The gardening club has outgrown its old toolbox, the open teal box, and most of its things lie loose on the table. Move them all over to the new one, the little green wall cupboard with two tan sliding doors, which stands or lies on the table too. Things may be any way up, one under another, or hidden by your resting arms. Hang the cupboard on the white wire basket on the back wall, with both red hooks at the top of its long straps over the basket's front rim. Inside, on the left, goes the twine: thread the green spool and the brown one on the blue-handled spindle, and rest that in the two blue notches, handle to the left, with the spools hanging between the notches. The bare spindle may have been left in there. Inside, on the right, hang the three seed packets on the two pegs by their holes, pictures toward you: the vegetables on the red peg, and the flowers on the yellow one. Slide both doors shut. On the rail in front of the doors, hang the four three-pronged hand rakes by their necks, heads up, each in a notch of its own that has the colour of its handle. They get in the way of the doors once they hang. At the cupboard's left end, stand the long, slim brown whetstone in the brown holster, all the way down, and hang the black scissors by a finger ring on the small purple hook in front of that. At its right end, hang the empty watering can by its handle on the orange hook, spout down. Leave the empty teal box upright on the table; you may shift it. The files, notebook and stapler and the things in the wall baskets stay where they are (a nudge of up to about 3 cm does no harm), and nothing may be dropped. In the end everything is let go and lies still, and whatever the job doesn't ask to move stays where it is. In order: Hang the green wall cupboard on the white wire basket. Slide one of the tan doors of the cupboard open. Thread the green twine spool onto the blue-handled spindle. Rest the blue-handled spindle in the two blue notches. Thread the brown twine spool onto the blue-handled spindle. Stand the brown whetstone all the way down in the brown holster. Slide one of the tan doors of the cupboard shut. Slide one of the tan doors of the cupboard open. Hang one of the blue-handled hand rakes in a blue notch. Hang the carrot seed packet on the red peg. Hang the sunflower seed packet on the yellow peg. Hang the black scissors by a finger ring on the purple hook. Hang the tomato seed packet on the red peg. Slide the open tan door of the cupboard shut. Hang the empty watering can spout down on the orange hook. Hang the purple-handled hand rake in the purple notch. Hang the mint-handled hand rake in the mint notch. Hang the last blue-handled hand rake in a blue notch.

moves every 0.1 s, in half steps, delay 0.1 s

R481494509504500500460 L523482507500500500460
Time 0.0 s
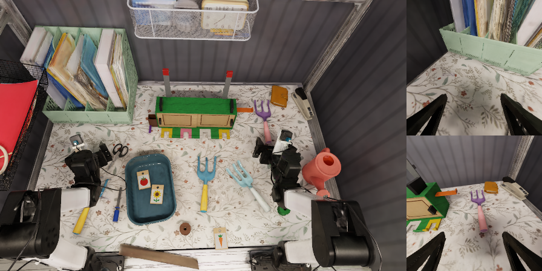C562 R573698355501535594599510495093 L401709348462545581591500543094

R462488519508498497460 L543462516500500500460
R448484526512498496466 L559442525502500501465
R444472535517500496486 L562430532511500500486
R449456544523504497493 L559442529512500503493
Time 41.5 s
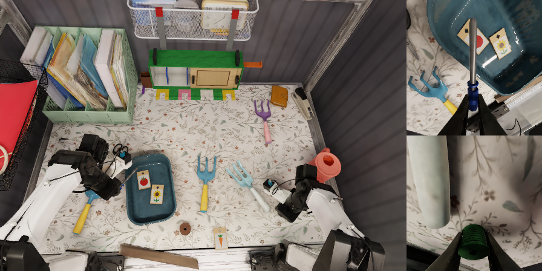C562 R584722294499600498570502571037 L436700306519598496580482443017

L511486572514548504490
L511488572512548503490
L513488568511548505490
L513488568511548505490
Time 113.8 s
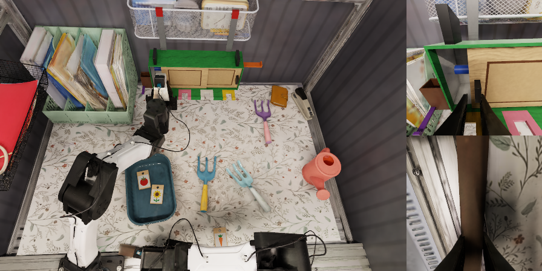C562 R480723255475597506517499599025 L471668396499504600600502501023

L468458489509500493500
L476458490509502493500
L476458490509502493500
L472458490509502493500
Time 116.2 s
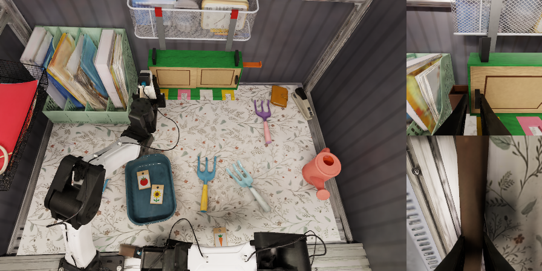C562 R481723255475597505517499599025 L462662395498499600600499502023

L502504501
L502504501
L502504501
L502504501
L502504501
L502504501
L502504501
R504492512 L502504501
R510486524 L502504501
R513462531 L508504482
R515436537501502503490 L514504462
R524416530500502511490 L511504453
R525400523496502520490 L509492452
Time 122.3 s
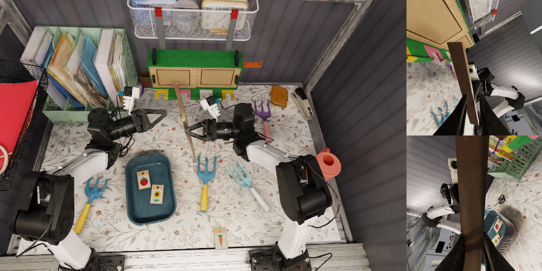C562 R493672348400506498505593536025 L477661358592495538513412455023

R497438507534498512490 L506496485491518485500
R498440506534498512490 L503490488496512490500
R498446506532498511490 L500486494499506493500
R499458502528498510490 L499486497
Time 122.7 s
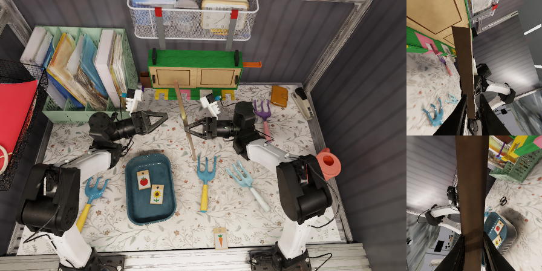C562 R493669349400504498503592540025 L478662356595490530504409459023

R500468500523500507490 L499494502
R500476500519500506490 L500498504
R502482501513500505490 L500500504
R502488501507500503490 L500500504
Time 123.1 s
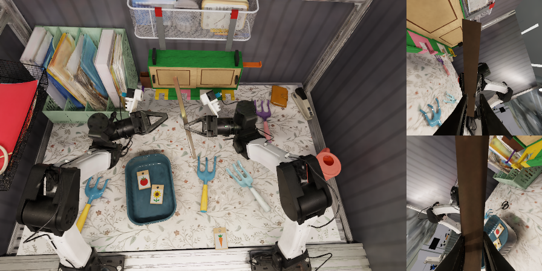C562 R493666349400501497500588548025 L478661355595489529502409458023

R502492501
hold
hold
hold
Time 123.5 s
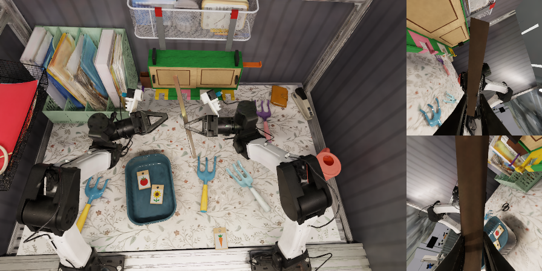C562 R493665349400500497499586550025 L478661355595489529502409459023

hold
L501498503500498500527
L499498502500498500527
L500500500500500500515
L500500500
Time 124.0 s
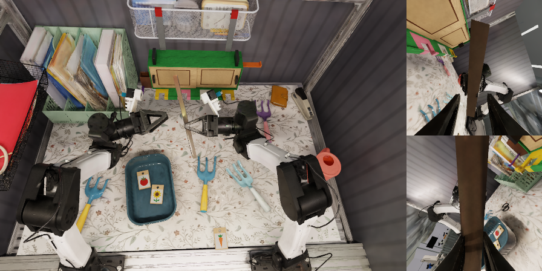C562 R493665349400500497499586550025 L477661356595489530502409459049

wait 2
L517498501504502502500
L533494503507506503500
L544492508512506503500
L549494507512506503500
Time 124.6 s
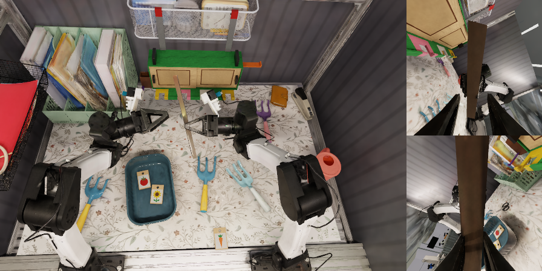C562 R493665349400500497499587549025 L479660357595489529502410457049

L535500504508504501500
L526502506506502502500
L521500507506502502500
L523498507506502500500
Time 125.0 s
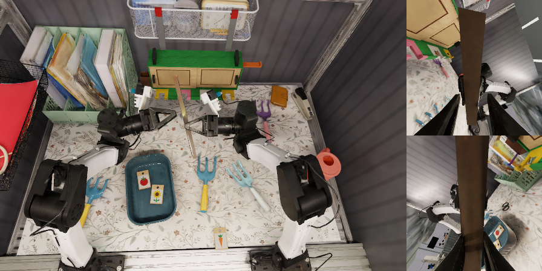C562 R493665349400500497499587549025 L484659357596488526502412453049

L524498504506502500500
L523500503
L520498504506502500500
L520496504506502500500
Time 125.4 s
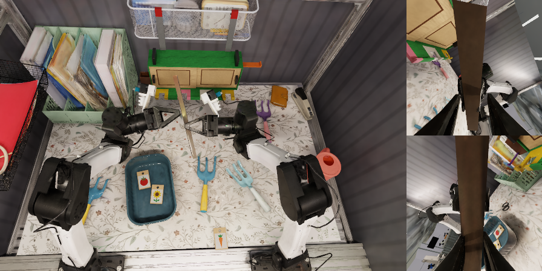C562 R493665349400500497499587549025 L488659358596488524501413451049

L517498505506502502500
L513500501
L508500501
L506502500
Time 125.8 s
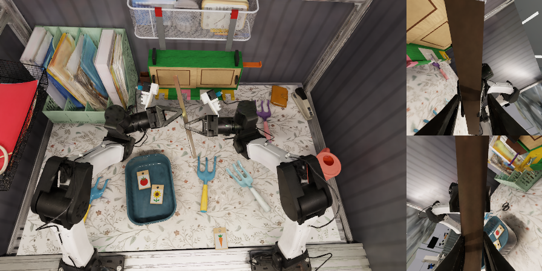C562 R493665349400500497499587549025 L489659359596488523502414449049

L507500499
L505500498
L504500500
hold
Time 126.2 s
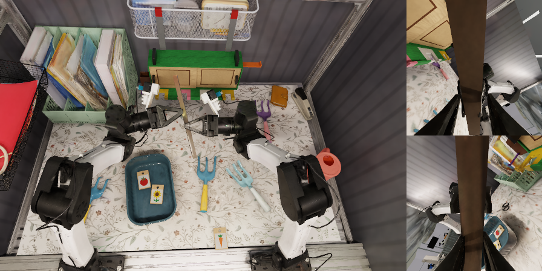C562 R493665349400500497499587550025 L490659359597488523502414449049

hold
hold
hold
hold
L500502500500500500460
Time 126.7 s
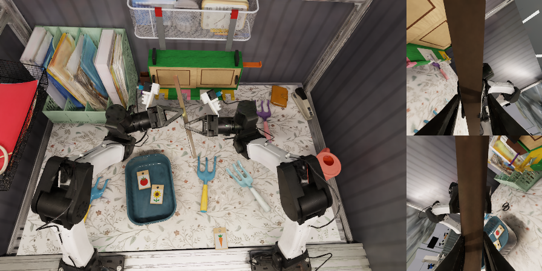C562 R493665349400500497499587550025 L490659359597488523502414448049

L500500500500500500460
L501500498501500498470
L502498496503500499475
R499504502 L502498496503500499475
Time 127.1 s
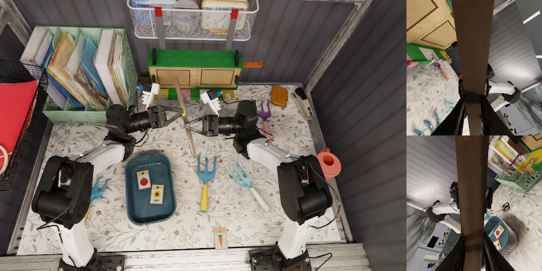C562 R493664349400500496498587550025 L490659359597488524502414449026

L502498496503500499475
L502498496
hold
hold
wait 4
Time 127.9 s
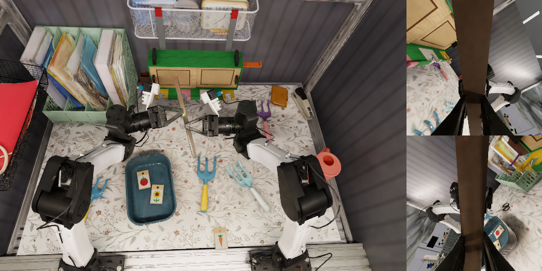C562 R493664349400500496498586550025 L490659359596488524502414449026

hold
hold
hold
R499502502498502499518
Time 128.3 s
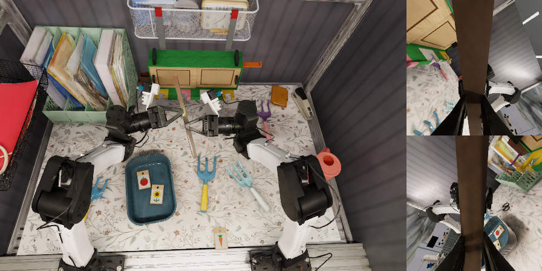C562 R493664349400500496498586550025 L490659359596488524502414449026

R499502502498502499518
R501502503498502499516
R503506499 L495494502
R515510495 L491492507
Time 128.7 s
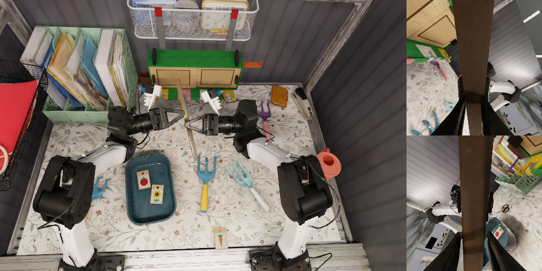C562 R493663349400500498499586551042 L491660358597488523501414449026

R528510496 L491492505
R545510495 L494492504
R558516492496496498500 L497492503
R563520485494494498500 L497492503
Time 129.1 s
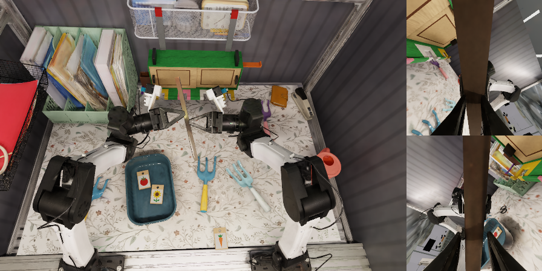C562 R497662351400500501500585552042 L492660358597488522501414449026

R562522482494492498500 L497492503
R550520490501502492500 L484480508507488509490
R537518500509514484500 L471466512512476518490
R527518509516526478500 L463454511516464524490
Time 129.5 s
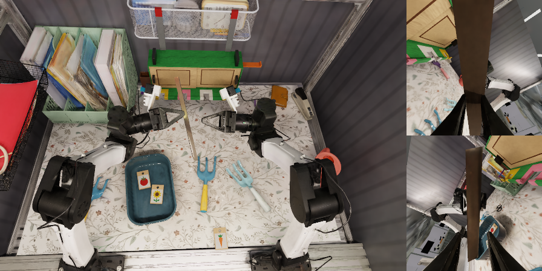C562 R507662353400500503502585552042 L491660358597489523502414448026

R523524518516532476500 L460438507521458528490
R525536528515538474500 L464446504520458530490
R528546536513542473500 L465468507515458532490
R528548536512544470500 L465482511511458535490
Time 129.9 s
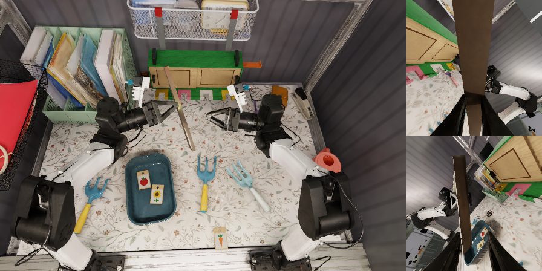C562 R511658356402507520519576563042 L485649360591496540523424440026

R529546534514544471500 L463484511511456535490
R531540535516544472500 L462472508514456534490
R533540535516544472500 L461456505518458534490
R532538537516544472500 L462446504521458533490
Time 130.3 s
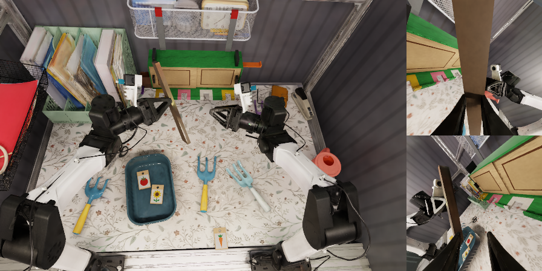C562 R515659362411515543542565563042 L479648363580508560548432444026

R531538535516542472500 L464438502523460533490
R527536533516542472500 L462432504524460532490
R528534531518542473500 L460430503526458532490
R529530534520544472500 L458428502526458532490
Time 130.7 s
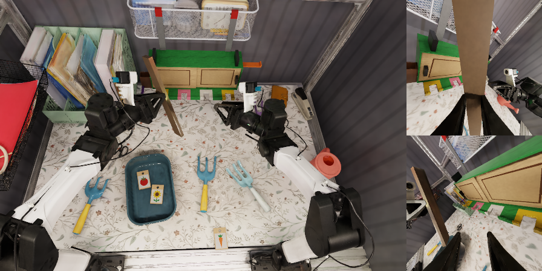C562 R520660367423518561560554559042 L474645364567515573567445450026

R531526535522544472500 L458426502526458532490
R533520535522544472500 L456424501526458530490
R535518536524544473500 L454420500526458530490
R536518534524544473500 L451418499528456531490
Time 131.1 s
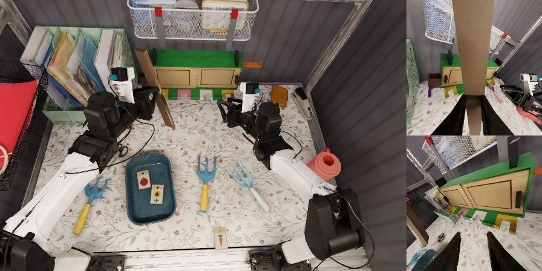C562 R524661373443519580579538548042 L469639366547518587585464461026

R536522534522544472500 L451414497528456531490
R535528536520546472500 L450412496529456529490
R534534538520546472500 L448410494529456529490
R533544540519546471500 L446408504532458528490
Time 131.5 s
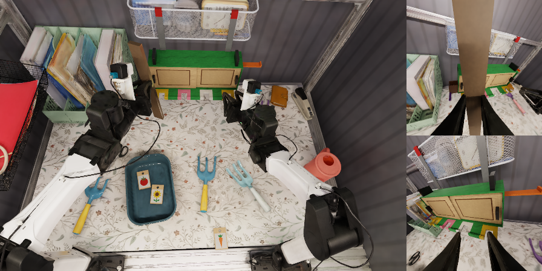C562 R529657378463510593591523533042 L463634368526516595596483476026

R532546537516544472500 L450410510530460526490
R526540526512534477500 L462418508527470518490
R518532518508526482500 L475432518522480509490
R513526516506520485500 L490454524516488502490
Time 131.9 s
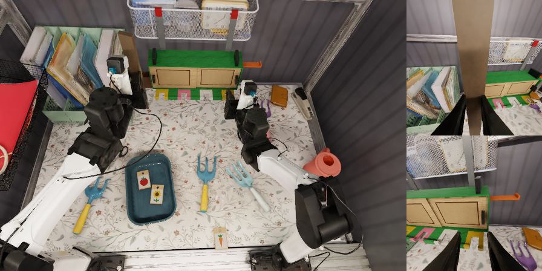C562 R534659383483504599598510516042 L457626369508509599600499492026

R507530514504516486500 L497468529511494500490
R501534513501512487500 L500472526510498498490
R496532514500510489500 L500468522510498498490
R495528513502508490500 L497464518510498496490
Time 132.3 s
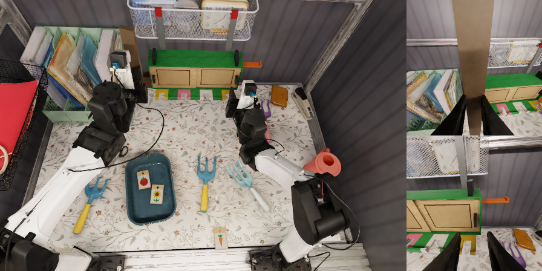C562 R537659384493501600600505507042 L457625373505508600600502495026

R495528513502506490500 L497462518510500496490
R493530512502506490500 L498466516510500496490
R491530511499504491500 L498470514510500496490
R490530509499502493500 L503472508509500495490
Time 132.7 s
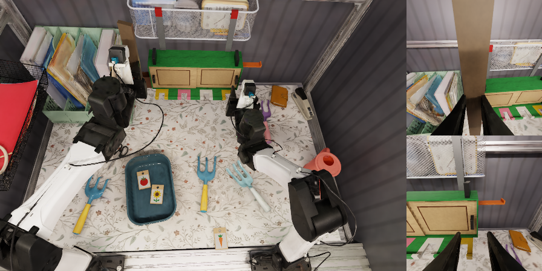C562 R538659385497498600600503503042 L455624376503507600600502496026

R488530508496500494500 L505472504509502495490
R487530505495498496500 L504466502510502496490
R484534506493498495500 L504466500510502496490
R485532505493498495500 L504468500510502496490
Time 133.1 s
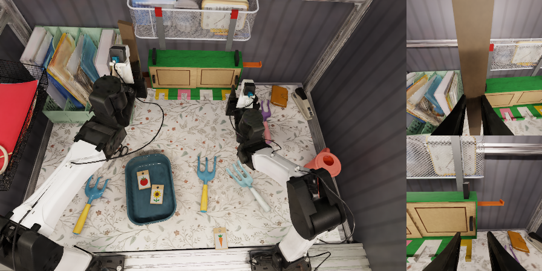C562 R538659386498497600600502502042 L455625377503507600600502497026

R490522502 L504470502509502495490
R497506501 L504478502508502497490
L504488502
L502500501
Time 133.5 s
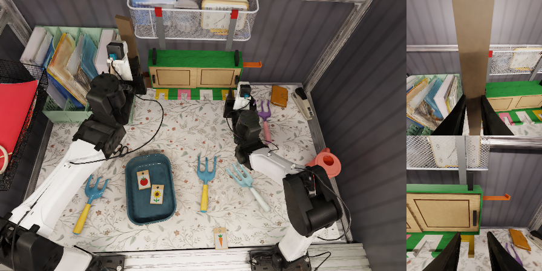C562 R536662386497500600600500503042 L455621377504504600600501496026

L502506501
L502508501
L500508500
L500508500
L500508500
L500508500
L500506500
L500506500
L500506500
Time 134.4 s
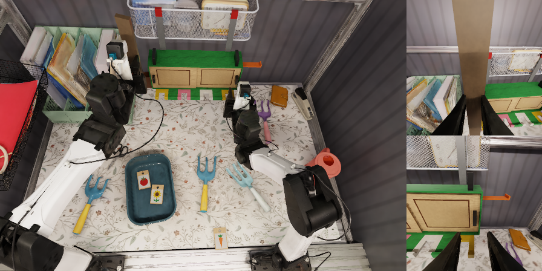C562 R536663386497500600600500503042 L456620377504502600600500496026

L500506500
L500506500
L500506500
L500506500
L500506500
L500506500
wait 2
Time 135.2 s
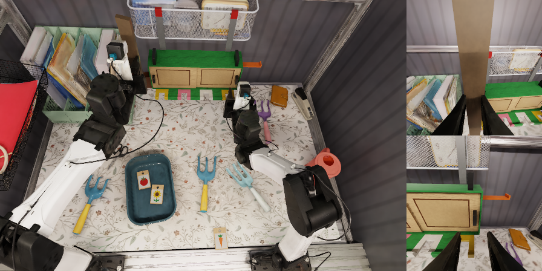C562 R536663386497500600600500503042 L456621377504502600600500496026

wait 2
L492500529500496500490
L484500558500492500490
L484496558501492498490
L485484563505492498490
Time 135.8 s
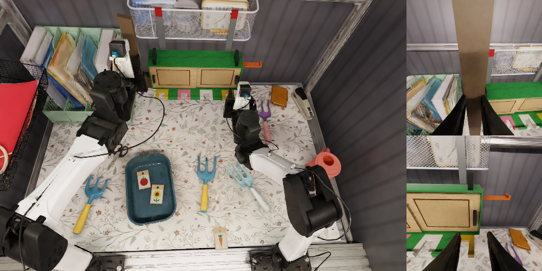C562 R536663386497500600600500503042 L455623382502504600600501498026

L490470561508494497490
L492460562512494496490
L491468557510494496490
L492482540508496497490
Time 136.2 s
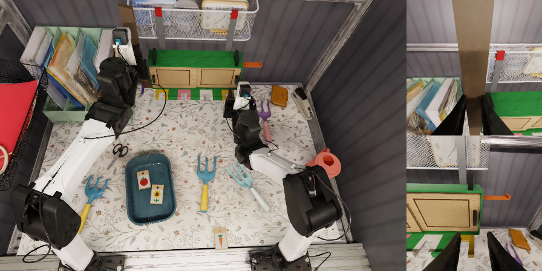C562 R536663386497500600600500503042 L454624393499503600600501501026

L493484532505498498490
L494484519
L496492516503498499490
L500496511
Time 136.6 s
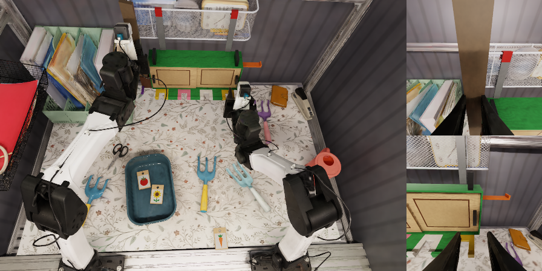C562 R536663386497500600600500503042 L453625398498502600600501502026

L504502510500500500490
L504500512
L502492512
L505492513
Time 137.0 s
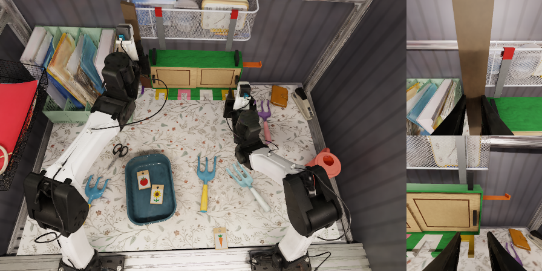C562 R536663386497500600600500503042 L454627399498503600600501502026

L507492514
L511494509
L513494505501502498490
L509500504
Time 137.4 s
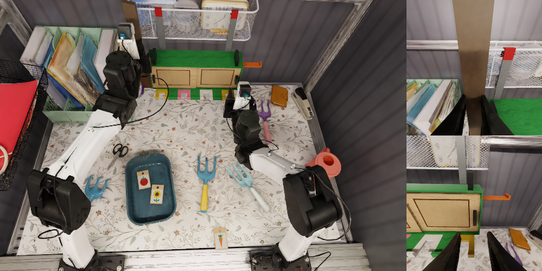C562 R536663386497500600600500503042 L454627401498503600600501502026

L507504503498500499490
L502510505
L500514506496498500490
L500516506
L500516506
L501516507
L501516507
L502516505
L502516505
L502516505
L502516505
L502514505
L500514504
hold
L496476494
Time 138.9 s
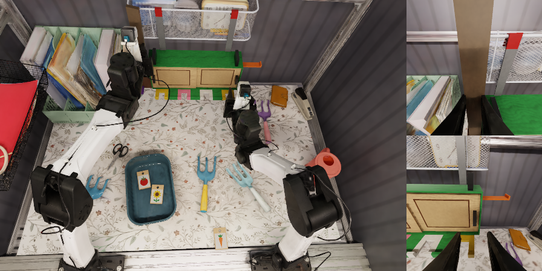C562 R536662386497500600600500503042 L455633402498508600600502502026

L496460490510500498490
L496460490510500498490
L496460490510500498490
L496460490510500498490
L498462490510500498490
L496462490510500498490
L497466492507500499490
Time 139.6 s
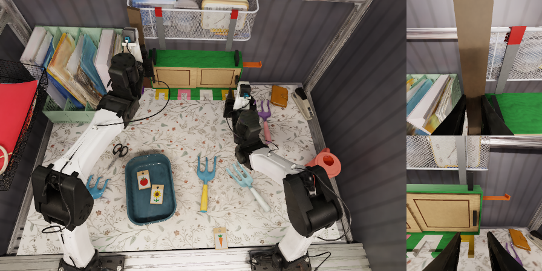C562 R536662386497500600600500503042 L455634402498508600600502502026

L496474494507500499490
L499488497
hold
L501510503
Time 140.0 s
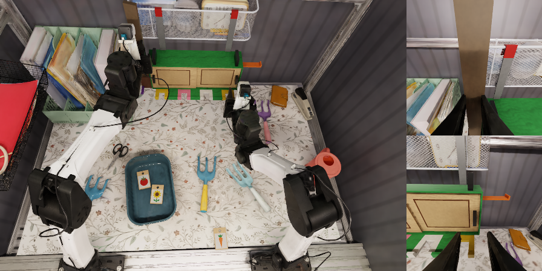C562 R536662386497500600600500503042 L454628401498503600600500502026

L501512503
L501512503
L504512502
L500524496500500500490
L498536490504502500490
L495536491
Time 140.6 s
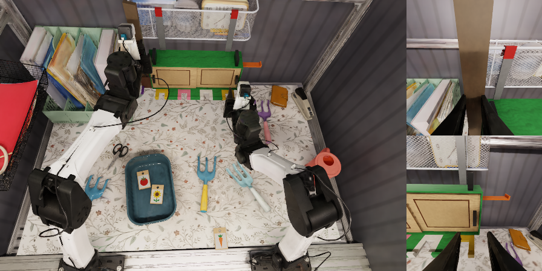C562 R536662386497500600600500503042 L454629401498503600600500502026

L498532495
L502518496
L502514496
L499518497
